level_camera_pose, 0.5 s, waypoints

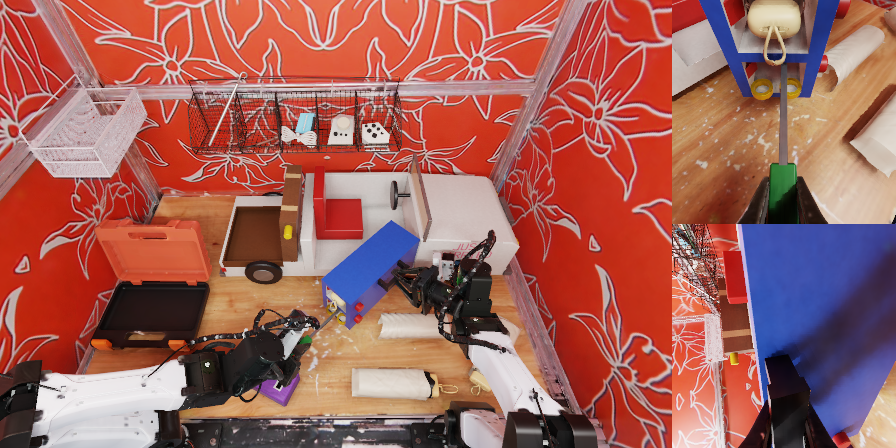R 135 695 429, -73 29 62, 20 96 -20, 21. L -82 757 296, 56 60 57, 71 1 -70, 18. Camera 874, -1 76 65, 100 1 0
R534674357427529562520596480021 L480689324556560557571501430018

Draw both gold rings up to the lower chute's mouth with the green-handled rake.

R534674357427529562520596480000 L480689324556561556570501429000
